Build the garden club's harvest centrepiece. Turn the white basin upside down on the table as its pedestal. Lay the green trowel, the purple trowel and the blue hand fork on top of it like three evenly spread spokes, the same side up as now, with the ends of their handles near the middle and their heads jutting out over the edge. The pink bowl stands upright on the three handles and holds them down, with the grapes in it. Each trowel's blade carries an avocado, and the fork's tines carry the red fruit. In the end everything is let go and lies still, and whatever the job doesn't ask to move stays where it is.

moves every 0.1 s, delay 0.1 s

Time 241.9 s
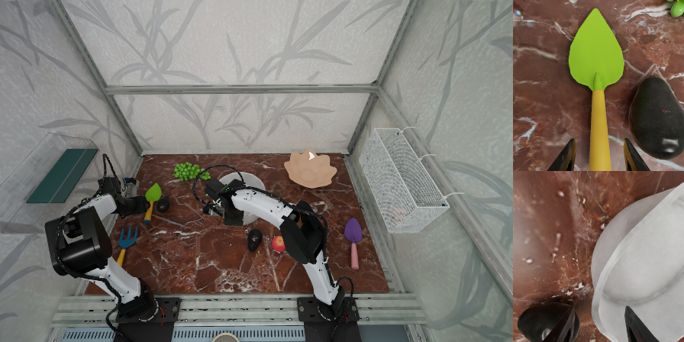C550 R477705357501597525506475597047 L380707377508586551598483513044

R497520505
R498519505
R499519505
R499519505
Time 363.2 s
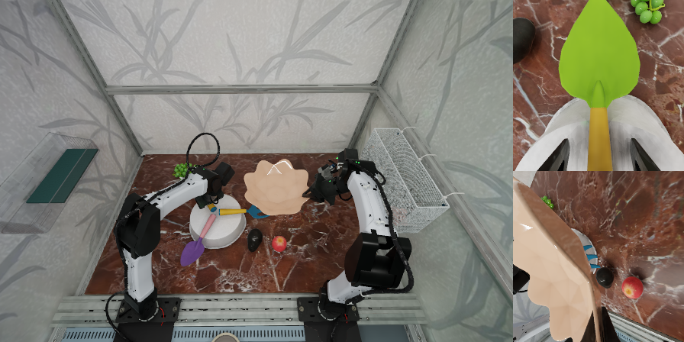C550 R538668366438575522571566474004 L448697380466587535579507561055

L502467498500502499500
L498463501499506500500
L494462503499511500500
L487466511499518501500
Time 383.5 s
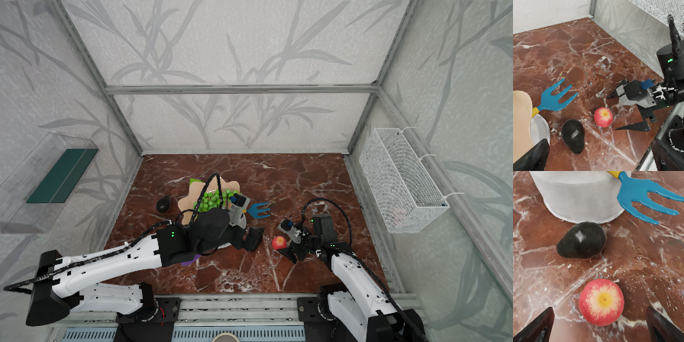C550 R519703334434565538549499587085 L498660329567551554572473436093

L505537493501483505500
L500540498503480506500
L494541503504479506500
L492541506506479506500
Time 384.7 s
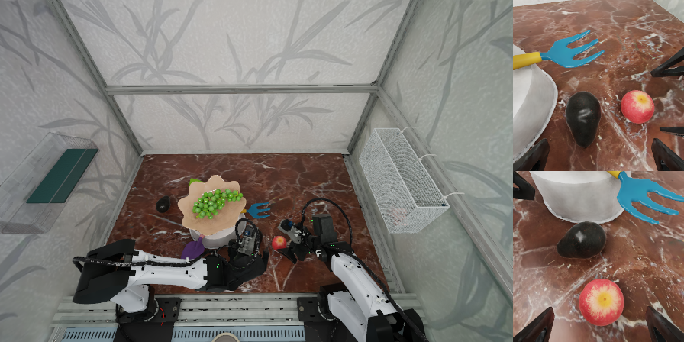C550 R519703334434565538549499587085 L500694328535553577593489466093

L493515519505493505500
L493512515504495505500
L494510513504496506500
L494510513504497507500
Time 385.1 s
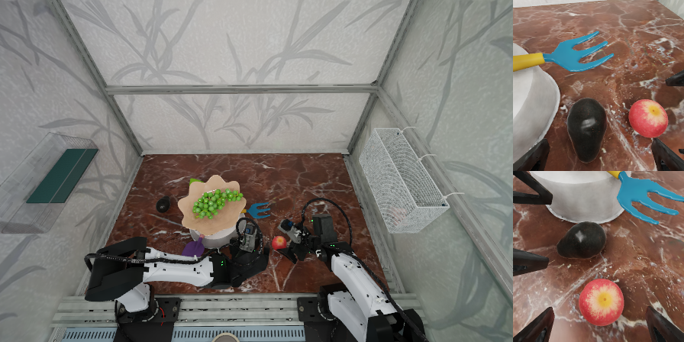C550 R519703334434565538549499587085 L500697332532551580595488470093

L494511513504497508500
L494511513503497508500
L494510514503497507500
L495508512503497507500
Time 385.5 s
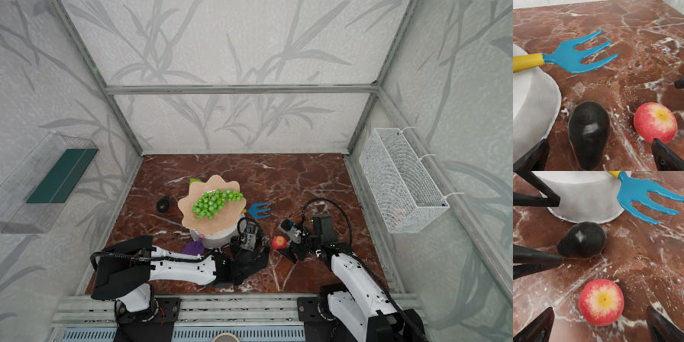C550 R519703334434565538549499587085 L500699334530551581595491471093

L495506509503497506500
L496504507503498506500
L496502506503498505500
L496503506503498505500
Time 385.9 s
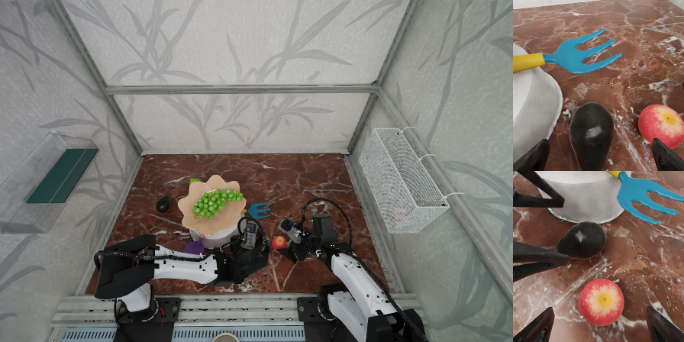C550 R519703334434565538549499587085 L500700335529551581595492471093

L495503506502498505500
L496503505502498505500
L497501504501498503500
L499499502
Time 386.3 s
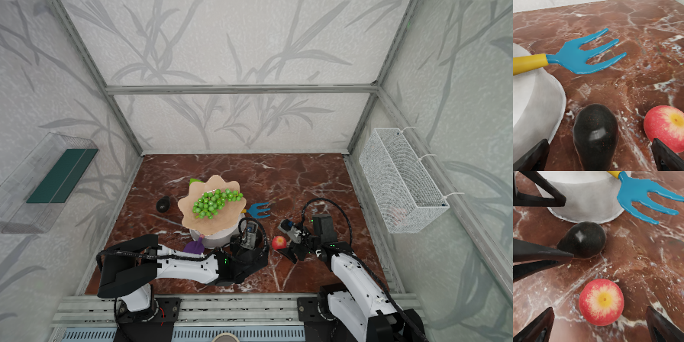C550 R519703334434565538549499587085 L499701337526550582596495473093

hold
hold
L499502500
hold
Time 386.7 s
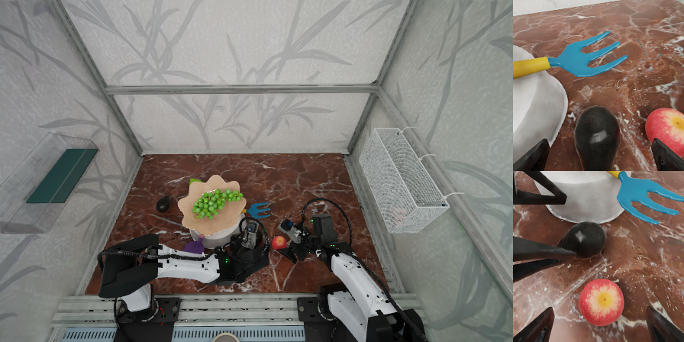C550 R519703334434565538549499587085 L499701337525550583596496473093

hold
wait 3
L501504501
L501508503
L501513506
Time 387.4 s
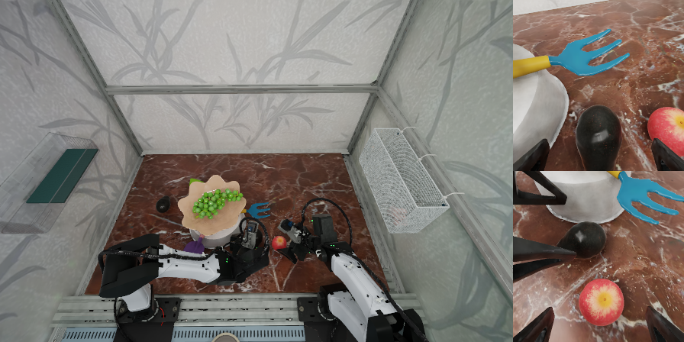C550 R519703334434565538549499587085 L498702337524551583596497474093

L502516507501501499500
L503517507
L503518505500503499500
L501514503500503499500
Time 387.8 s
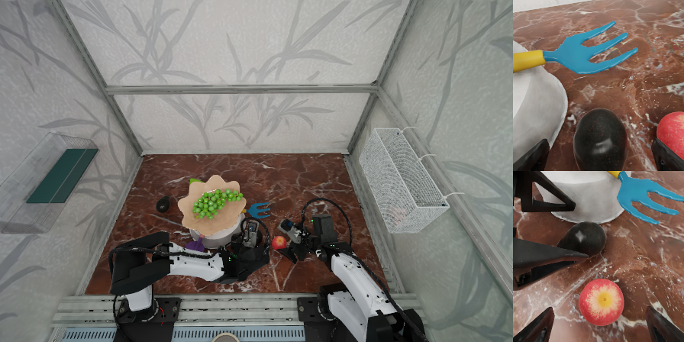C550 R519703334434565538549499587085 L499706340522550584597498475093

L502513502499503498500
L503513500499503498500
L503515500499503499500
L501514499499504499500
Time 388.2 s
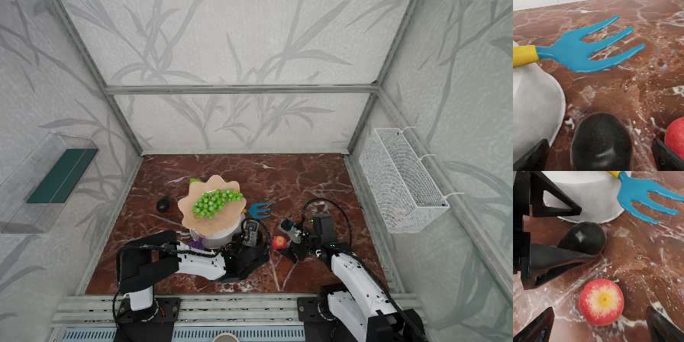C550 R519703334434565538549499587085 L499709342522549584597498476093

L501513499499504499500
L501512500498503499500
L503513500498503499500
L502511498498503499500
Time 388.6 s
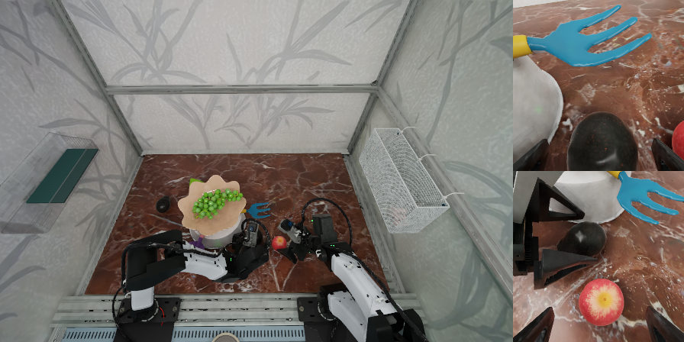C550 R519703334434565538549499587085 L499712343522549584597498476093

L503507497499504499500
L503504497499504499500
L502504497499503499500
L501505496498503499500
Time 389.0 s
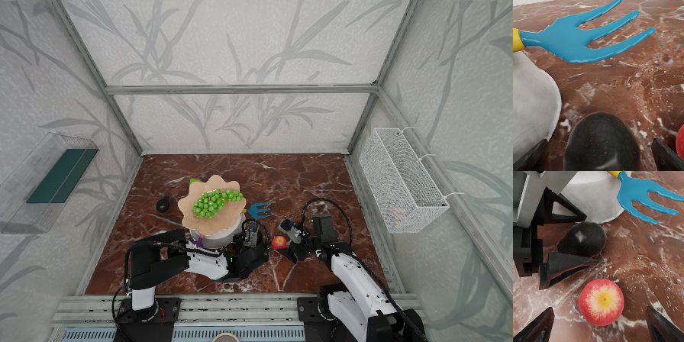C550 R519703334434565538549499587085 L499713343523549584597498475093

L501505496498503499500
L500505496498503500500
L500504497
hold
